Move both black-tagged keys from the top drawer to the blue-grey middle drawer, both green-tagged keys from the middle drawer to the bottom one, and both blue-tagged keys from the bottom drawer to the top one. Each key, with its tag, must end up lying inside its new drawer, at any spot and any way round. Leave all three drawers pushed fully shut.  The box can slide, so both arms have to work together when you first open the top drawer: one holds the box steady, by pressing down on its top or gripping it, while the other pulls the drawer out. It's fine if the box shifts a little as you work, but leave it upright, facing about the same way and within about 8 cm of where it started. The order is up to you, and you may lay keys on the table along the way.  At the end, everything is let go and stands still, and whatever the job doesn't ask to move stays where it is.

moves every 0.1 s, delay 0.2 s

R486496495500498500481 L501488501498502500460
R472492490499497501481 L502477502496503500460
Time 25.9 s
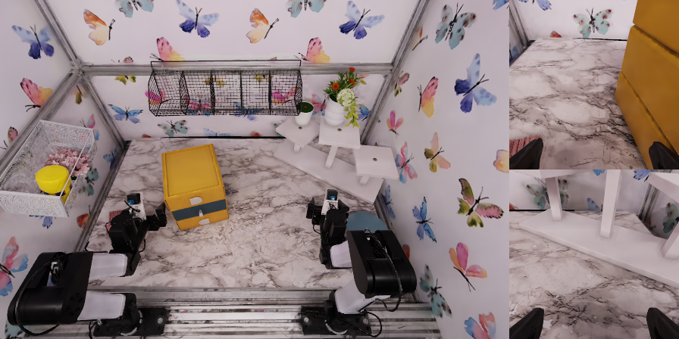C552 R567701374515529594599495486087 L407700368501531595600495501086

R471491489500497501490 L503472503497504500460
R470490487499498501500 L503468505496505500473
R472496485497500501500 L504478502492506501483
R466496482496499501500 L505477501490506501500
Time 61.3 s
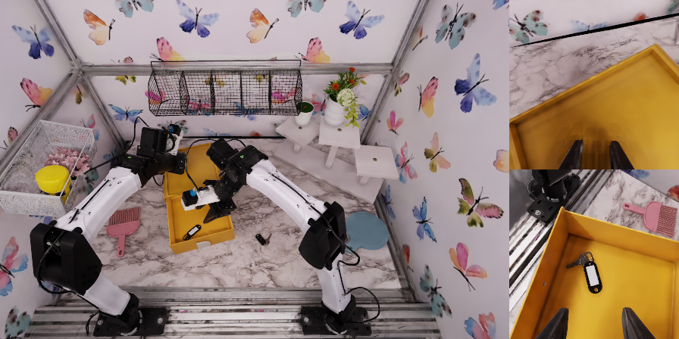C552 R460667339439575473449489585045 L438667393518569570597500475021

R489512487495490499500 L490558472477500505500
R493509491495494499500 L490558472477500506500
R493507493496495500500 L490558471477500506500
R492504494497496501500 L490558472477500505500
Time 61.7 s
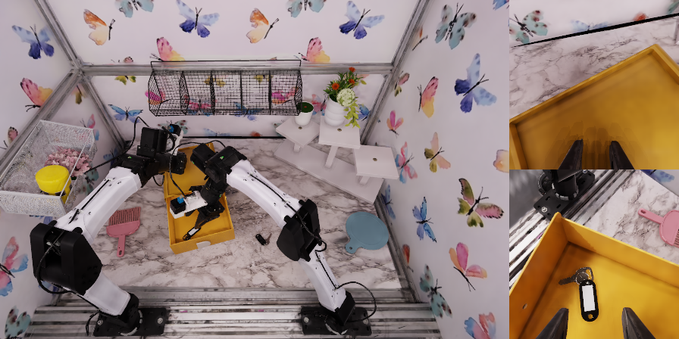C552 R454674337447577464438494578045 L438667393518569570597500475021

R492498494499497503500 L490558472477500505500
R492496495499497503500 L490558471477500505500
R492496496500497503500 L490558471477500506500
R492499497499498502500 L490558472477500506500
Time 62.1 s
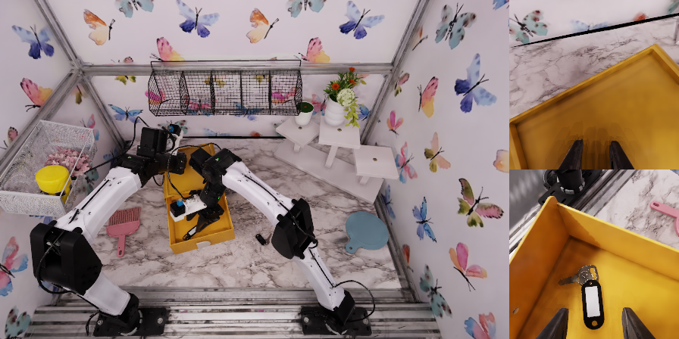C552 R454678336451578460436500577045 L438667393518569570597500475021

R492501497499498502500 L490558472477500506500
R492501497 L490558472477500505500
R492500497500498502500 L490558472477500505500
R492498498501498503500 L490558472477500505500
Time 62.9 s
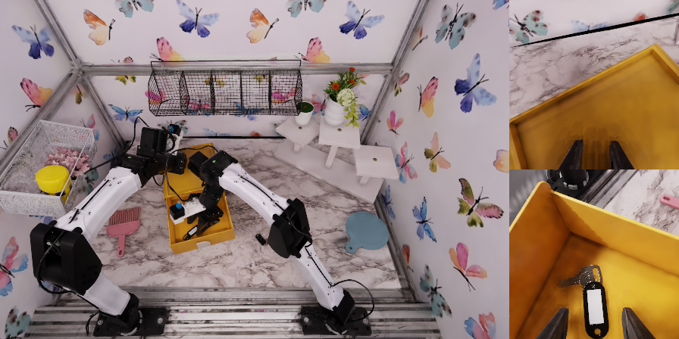C552 R454682336455578457436505577045 L438667393518569570597500475021

R492492499502498505500 L490558472477500505500
R492492498502498505500 L490558471477500505500
R492492498502498505500 L490558472477500506500
R492492498502498505500 L490558472477500506500
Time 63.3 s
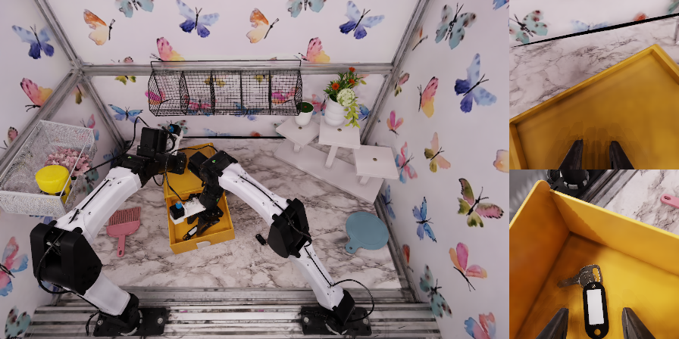C552 R454682336455578457436505576045 L438667393518569570597500475021

R492492499502498505500 L490558472477500505500
R492492499502499505500 L490558471477500505500
R493492499501499505500 L490558471477500505500
R493492499501499504500 L490558472477500506500
R494492499501499504500 L490558472477500506500
R493492500501499505500 L490558472477500505500
R493493500501499504500 L490558471477500505500
R493493500501499504500 L490558471477500505500
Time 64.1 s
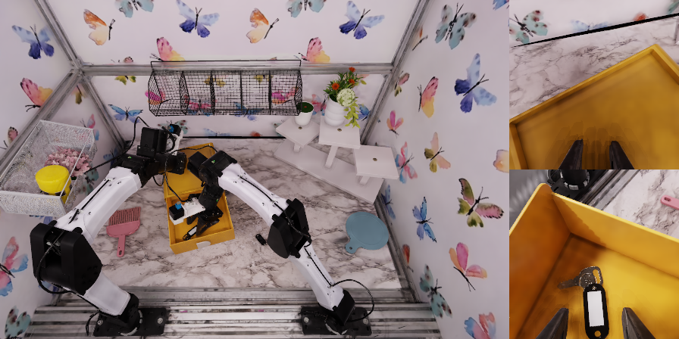C552 R453682335455578457435505576045 L438667393518569570597500475021

R494493500501499504500 L490558471477500506500
R494494499501499504500 L490558472477500506500
R494494499501499504500 L490558471477500505500
R494495499501499504500 L490558472477500505500
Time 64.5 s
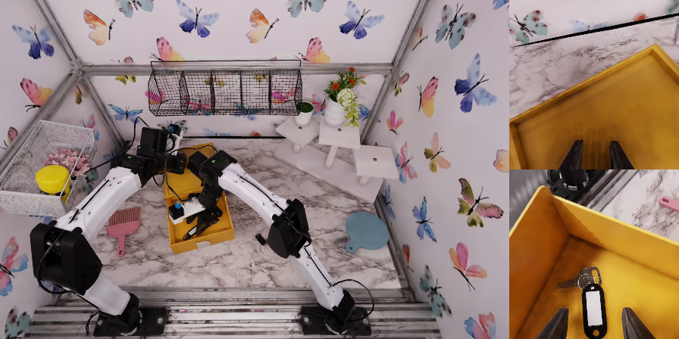C552 R453682336454578457435504576045 L438667393518569570597500475021

R495495499501499504500 L490558472477500506500
R495494499500499504500 L490558472477500506500
R495493499501499504500 L490558471477500505500
R494492499501499504500 L490558471477500505500
R493492500501499505500 L490558471477500505500
R493492500501499505500 L490558471477500506500
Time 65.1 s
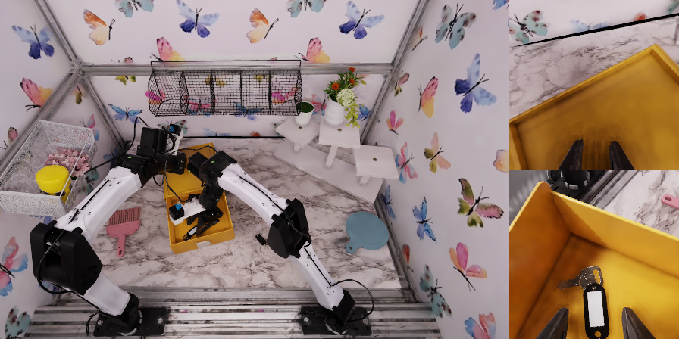C552 R453683335455578457435505576045 L438667393518569570597500475021

R493491500501499505500 L490558472477500506500
R493491500501499505500 L490558472477500505500
R493491500501499505500 L490558472477500505500
R493492500501499505500 L490558472477500506500
R493492500501499505500 L490558472477500506500
R494493499501499504500 L490558471477500505500
R494493499501499504500 L490558471477500505500
R494501497501499504495 L490558472477500505500
R494509494501499504495 L490558471477500506500
R495509494501499504495 L490558471477500506500
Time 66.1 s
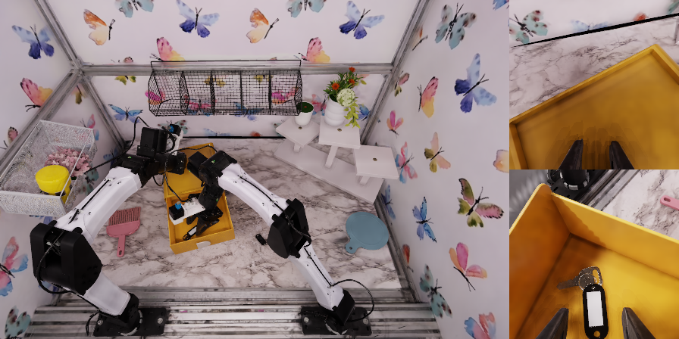C552 R453682335455578457435505576044 L438667393518569570597500475021

R495504497503500504495 L490558472477500505500
R495503500502500502495 L490558471477500505500
R496503500501500501495 L490558471477500505500
R497501499501500500495 L490558471477500506500
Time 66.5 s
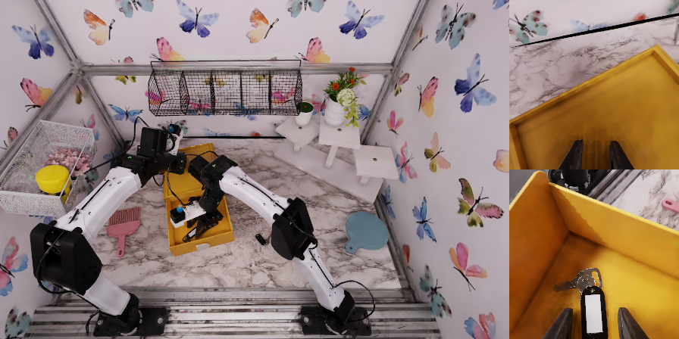C552 R453685334453577457435502576037 L438667393518569570597500475021

R497501499501500500495 L490558471477500506500
R497501499500500500495 L490558471477500505500
R498500499500500500495 L490558471477500505500
R498500499500500500495 L490558471477500506500
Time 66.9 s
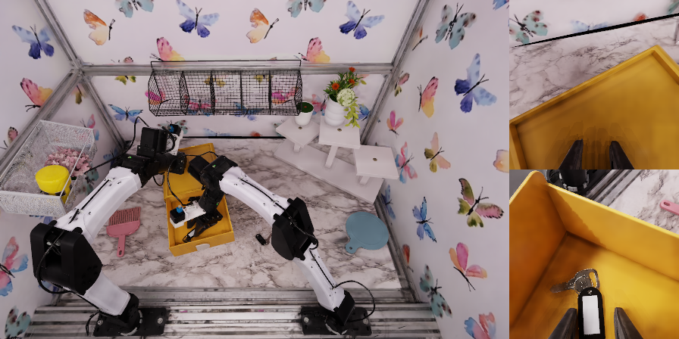C552 R452685334452577457435501576030 L438667393518569570597500475021

R498500499500500500495 L490558471477500506500
R498500499500500500495 L490558471477500505500
R498501499500500500495 L490558471477500505500
R498500499500500500495 L490558471477500506500
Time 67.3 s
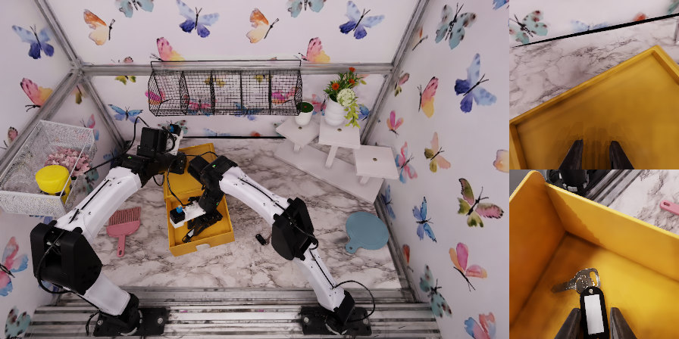C552 R452685334452577457434501576024 L438667393518569570597500475021

R498500499500500500495 L490558471477500506500
R498500499500500500495 L490558471477500505500
R498500500500500500508 L490558471477500505500
R498484500502501504500 L490558471477500506500
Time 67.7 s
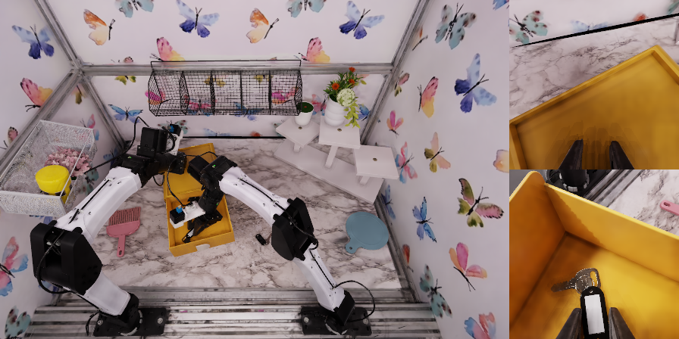C552 R452685334452577457434501575022 L438667393518569570597500475021

R498467501504501508500 L490558471477500506500
R502446500507501513500 L490558471477500506500
R505426499509501519500 L490558471477500505500
R519426495509502518500 L490558471477500506500
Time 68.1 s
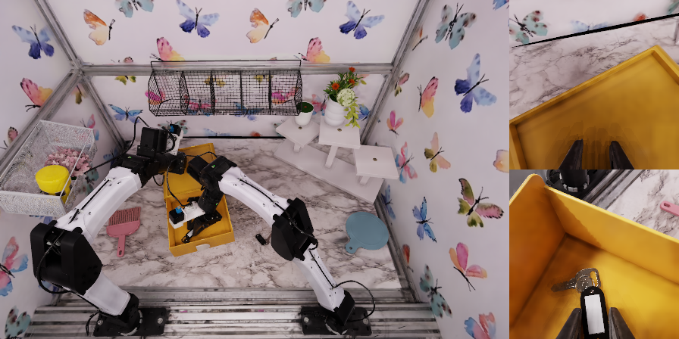C552 R452684334452577457434501575022 L438667393518569570597500475021

R531437492506503515500 L490558471477500506500
R537456491503504510500 L490558471477500506500
R538474495501505507500 L490558471477500505500
R538484495501504506500 L490558471477500506500
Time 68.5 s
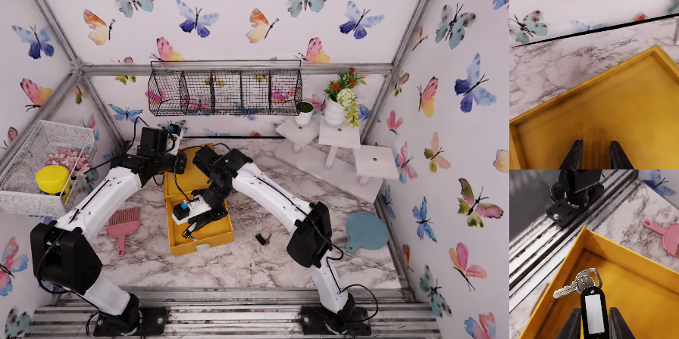C552 R456669331444574463435489575022 L438667393518569570597500475021

R539487493501504505500 L490558471477500506500
R540484492502503506500 L490558471477500506500
R541482491502503506500 L490558471477500506500
R541483491502503506500 L490558471477500506500
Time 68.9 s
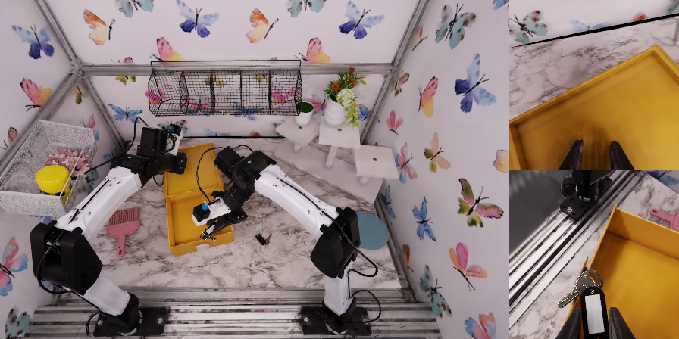C552 R472666328444575465440492580022 L438667393518569570597500475021

R542486489501503505500 L490558471477500506500
R543488487500503504500 L490558471477500505500
R543489485499503503500 L490558471477500506500
R543495485499503503500 L490558471477500506500
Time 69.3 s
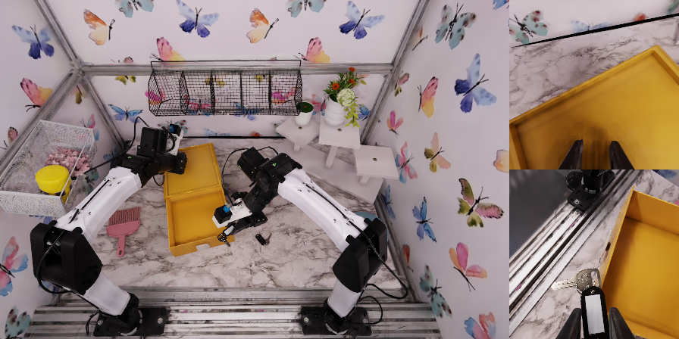C552 R485664326441575469444490582022 L438667393518569570597500475021

R543502484498503502500 L490558471477500506500
R539506484498503502500 L490558471477500505500
R526517487499503502500 L490558471477500506500
R515527491499503502500 L490558471477500506500
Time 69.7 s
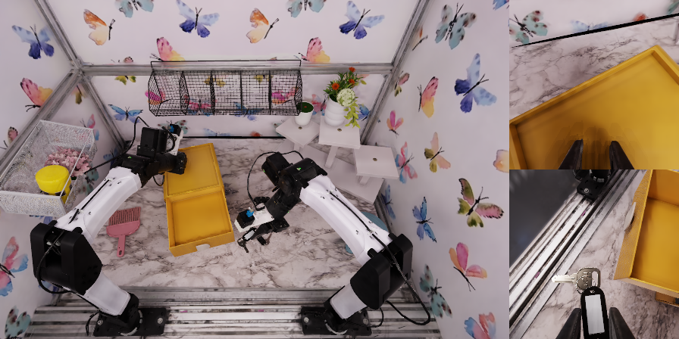C552 R499666323441576471448492585022 L438667393518569570597500475021

R508533495500503502500 L490558471477500505500
R502535502502504503500 L490558471477500506500
R499535506503505503500 L490558471477500506500
R498534508504505503500 L490558471477500506500
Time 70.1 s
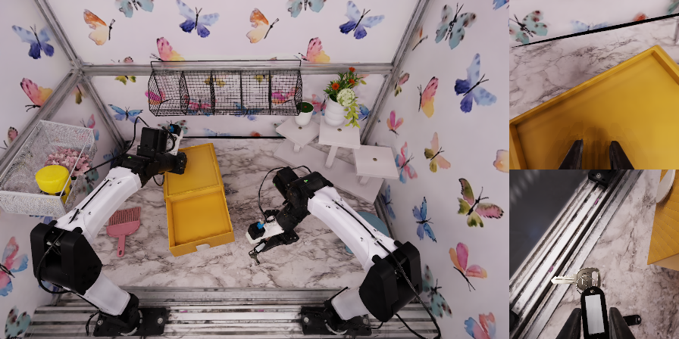C552 R505677318444576468450500587022 L438667393518569570597500475021

R497535509504506503500 L490558471477500506500
R497538509504507502500 L490558471477500505500
R498539509503507501500 L490558471477500506500
R497540510503506501500 L490558471477500506500
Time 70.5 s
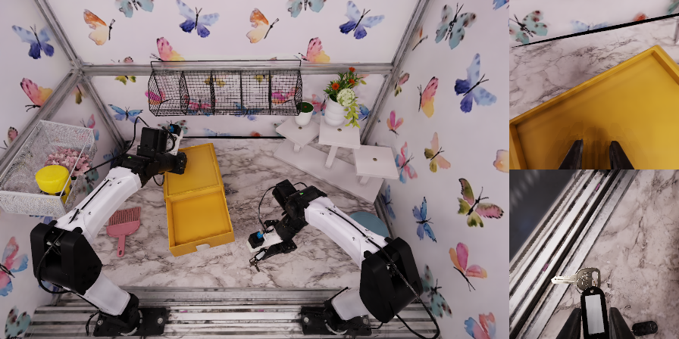C552 R505690318443576468453502588022 L438667393518569570597500475021

R497541512503506501500 L490558471477500506500
R497541511503506501500 L490558471477500506500
R498527511504505502500 L490558471477500506500
R497522511504504502500 L490558471477500506500
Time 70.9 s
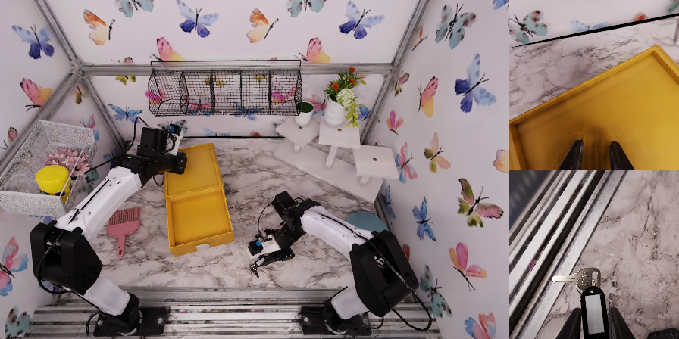C552 R505704318444577469456504590022 L438667393518569570597500475021

R497519511504504503500 L490558471477500506500
R498522507503503502500 L490558471477500506500
R500520505502503501500 L490558471477500506500
R499515506502503502500 L490558471477500506500
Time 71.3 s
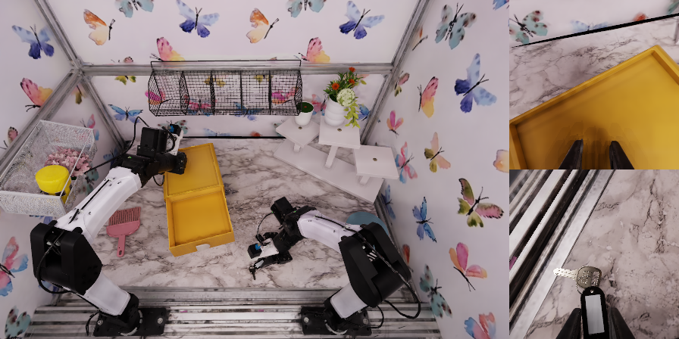C552 R505712319443577471458503591022 L438667393518569570597500475021

R499512507502503502500 L490558471477500506500
R500511505502503502500 L490558471477500506500
R500510504502502502500 L490558471477500506500
R501509503 L490558471477500506500
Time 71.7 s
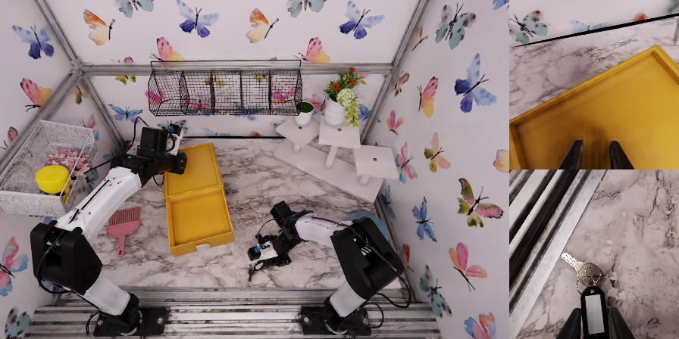C552 R505718319443577472459503591022 L438667393518569570597500475021

R501509503 L490558471477500506500
R501507503 L490558471477500506500
R501504502 L490558471477500505500
R501502503 L490558471477500506500
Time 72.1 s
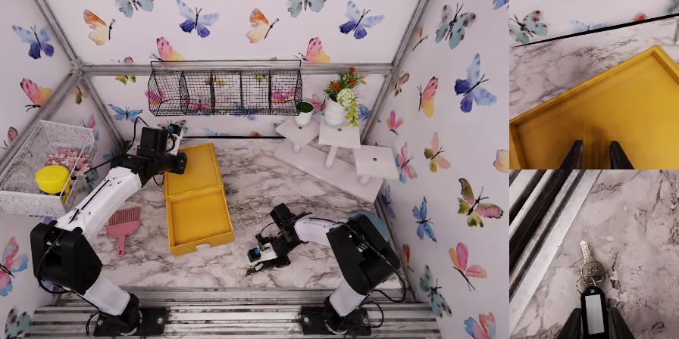C552 R505721319443577473459502591022 L438667393518569570597500475021

R501501502 L490558471477500506500
L490558471477500506500
L490558471477500505500
R502501501 L490558471477500506500
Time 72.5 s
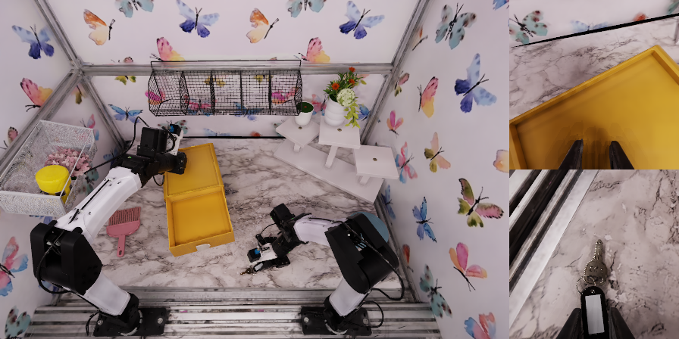C552 R504721320442577473459501591022 L438667393518569570597500475021

R502501500 L490558471477500506500
L490558471477500506500
L490558471477500506500
L490558471477500505500
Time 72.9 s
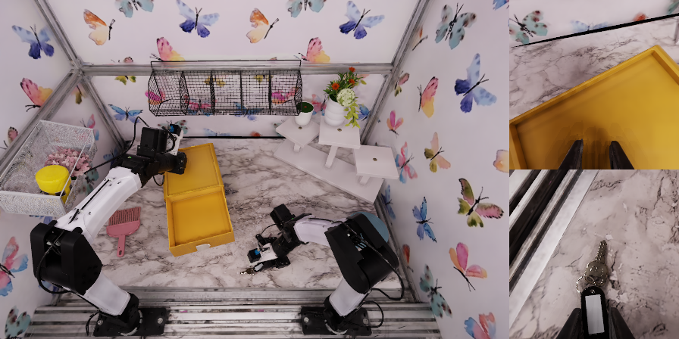C552 R504722320442577473459501591022 L438667393518569570597500475021

L490558471477500506500
L490558471477500506500
R500498502 L490558471477500505500
R500498501 L490558471477500506500
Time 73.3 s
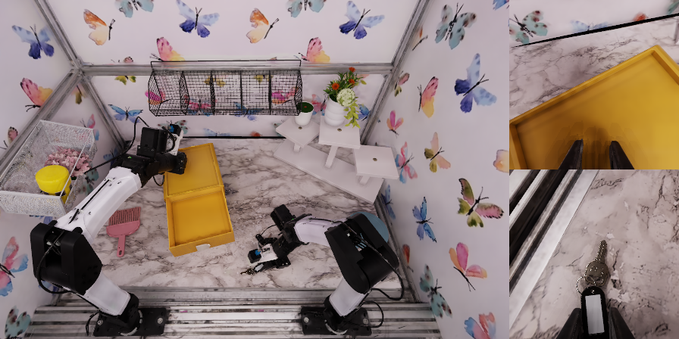C552 R505722319442577473459501591022 L438667393518569570597500475021

R499497501 L490558471477500506500
R499497500 L490558471477500506500
R499497500 L490558471477500505500
R499497501 L490558471477500506500
R499498501 L490558471477500506500
R499497501 L490558471477500505500
R499497501 L490558471477500505500
R499497500 L490558471477500506500
R498497501 L490558471477500506500
R498497501 L490558471477500506500
R499497501 L490558471477500506500
R498497500500500501536 L490558471477500506500
R498496501500500501536 L490558471477500506500
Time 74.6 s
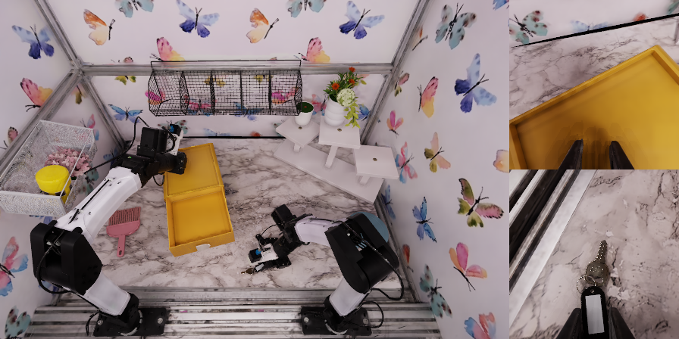C552 R505722320442577474460502592022 L438667393518569570597500475021

R497481500500501501519 L490558471477500506500
R496467500500502501500 L490558471477500506500
R489451499500509503500 L490558471477500505500
R482443498500516505500 L490558471477500506500
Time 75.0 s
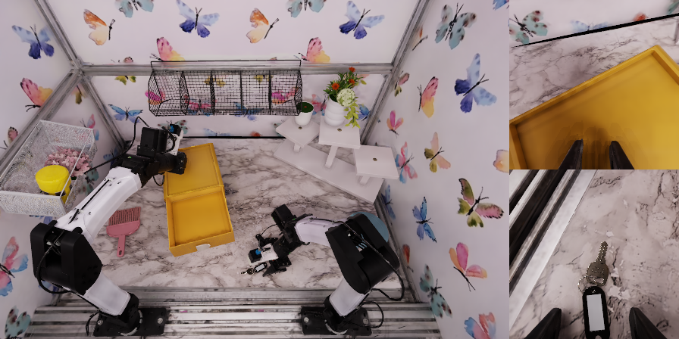C552 R505721319442577474461502592057 L438667393518569570597500475021

R478451491497521505500 L490558471477500506500
R476461489495524505500 L490558471477500506500
R477474490494527504500 L490558471477500506500
R476478495495529505500 L490558471477500506500
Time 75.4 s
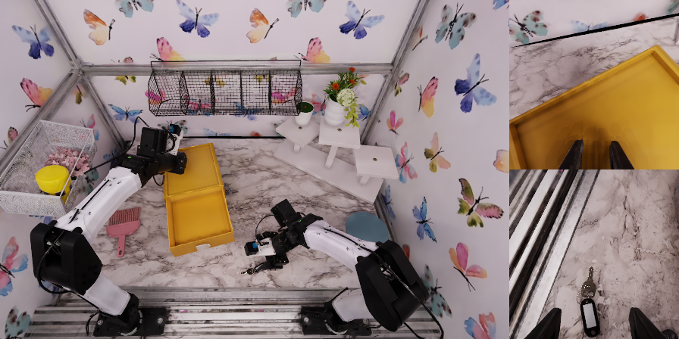C552 R500705319434574484474497596057 L438667393518569570597500475021

R474476501498531506500 L490558471477500506500
R473472505500532507500 L490558471477500505500
R472470508502533508500 L490558471477500506500
R473470509502534509500 L490558471477500506500
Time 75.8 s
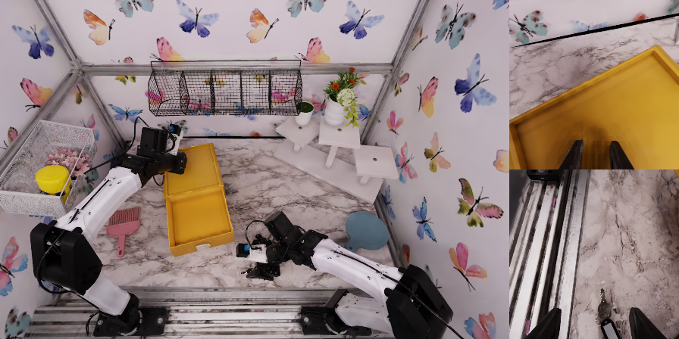C552 R495700313431572494493502600057 L438667393518569570597500475021

R475471511503535509500 L490558471477500506500
R476471512504535510500 L490558471477500505500
R477470514506535511500 L490558471477500506500
R477467515507536512500 L490558471477500506500
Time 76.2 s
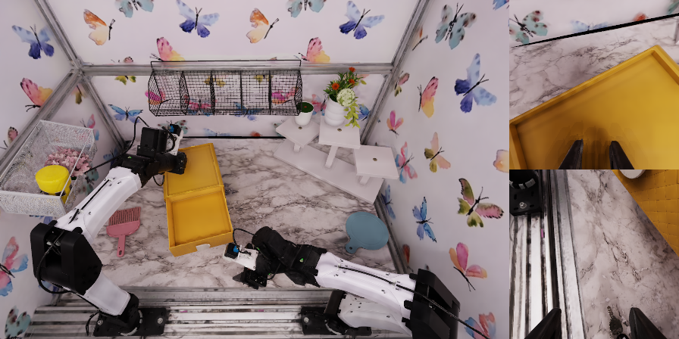C552 R487694310430570513521503598057 L438667393518569570597500475021

R476464517508536513500 L490558471477500506500
R475462518509536514500 L490558471477500506500
R477462518510536515500 L490558471477500506500
R478463516510535515500 L490558471477500505500
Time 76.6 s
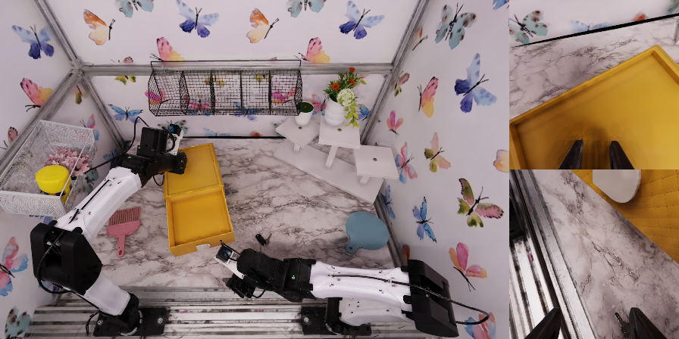C552 R482692308434569531543500590057 L438667393518569570597500475021

R480464515510535515500 L490558471477500506500
R482465513510535514500 L490558471477500506500
R485467512510534512500 L490558471477500506500
R488470510511534511500 L490558471477500506500
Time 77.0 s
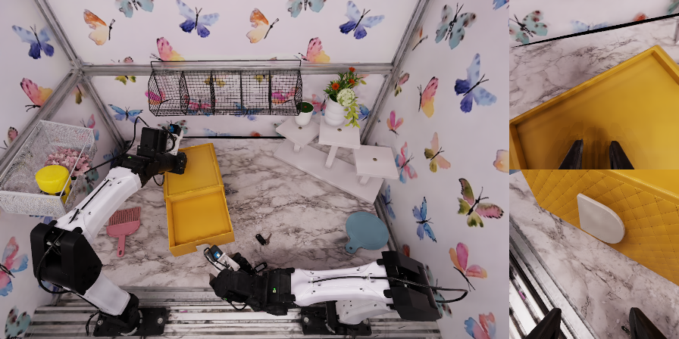C552 R475687309444562555569497573057 L438667393518569570597500475021

R491473511511533509500 L490558471477500505500
R492474510511532508500 L490558471477500505500
R493476516511529507500 L490558471477500506500
R494477520511525506500 L490558471477500506500
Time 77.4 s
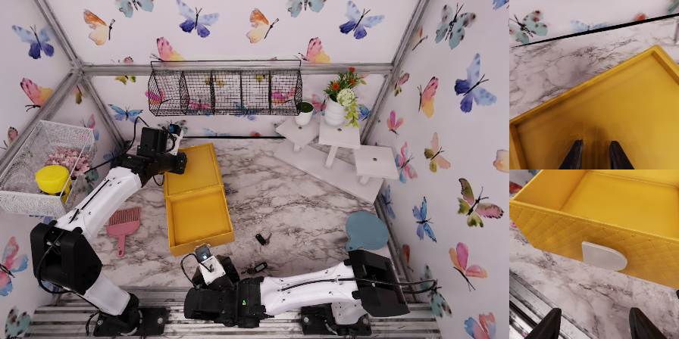C552 R468682310459555573587498550057 L438667393518569570597500475021

R497482530510518504500 L490558471477500506500
R497484539508511503500 L490558471477500506500
R496485547507507502500 L490558471477500505500
R489484549507504503500 L490558471477500506500
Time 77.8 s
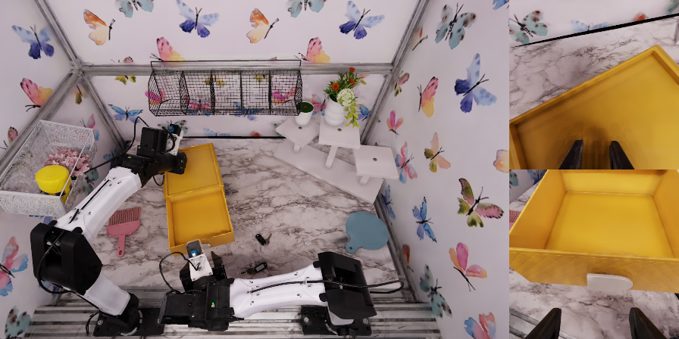C552 R464680315473551582595499531057 L438667393518569570597500475021

R487487531506501502500 L490558471477500506500
R483489531505499502500 L490558471477500506500
R481490534505499502500 L490558471477500506500
R482489529504499503500 L490558471477500505500
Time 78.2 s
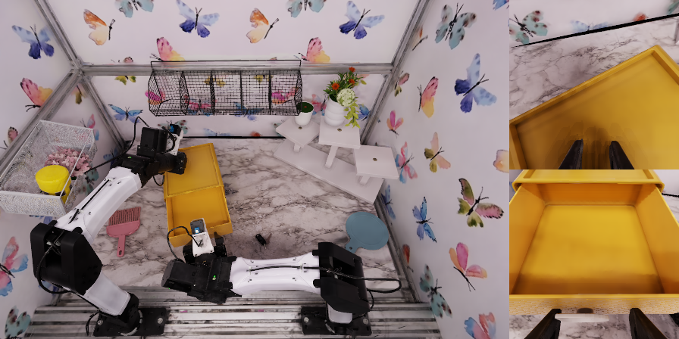C552 R464679329478549585597499525057 L438667393518569570597500475021

R482487535504499503500 L490558471477500506500
R480485537504499504500 L490558471477500506500
R480484532504499504500 L490558471477500505500
R480484535505499504500 L490558471477500505500
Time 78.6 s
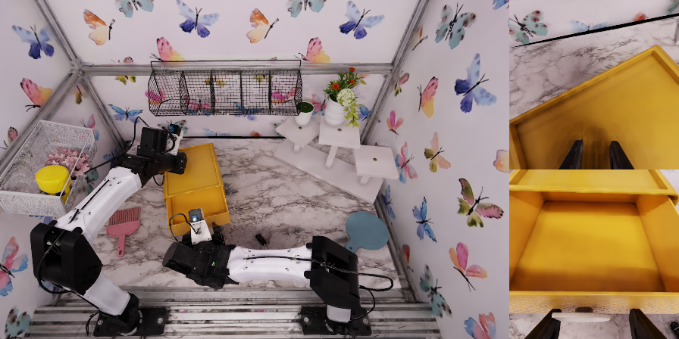C552 R462680338479549584596497526057 L438667393518569570597500475021

R481485533505499504500 L490558471477500506500
R482485532505499504500 L490558471477500506500
R483485530504500504500 L490558471477500505500
R484484525504499504500 L490558471477500505500
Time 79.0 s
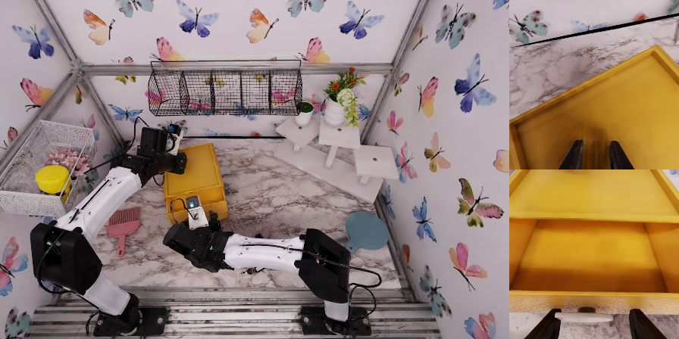C552 R459680348479549584596497526057 L438667393518569570597500475021

R485484521504499504500 L490558471477500506500
R487485518504500504500 L490558471477500506500
R488485516505500504500 L490558471477500506500
R489485512505500504500 L490558471477500506500
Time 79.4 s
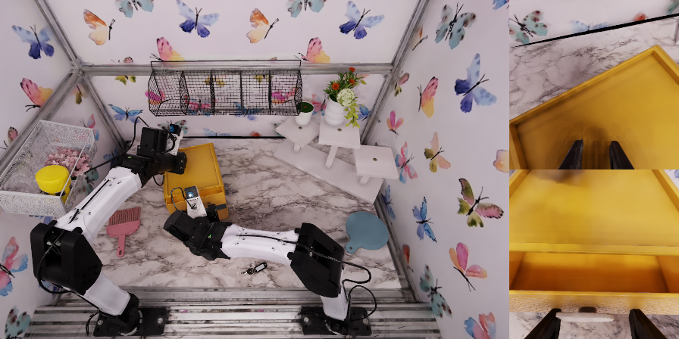C552 R457680355478550584596497527057 L438667393518569570597500475021

R490485512505500504500 L490558471477500505500
R490485513504501505500 L490558471477500505500
R489485515504501505500 L490558471477500506500
R489485515505501505500 L490558471477500506500
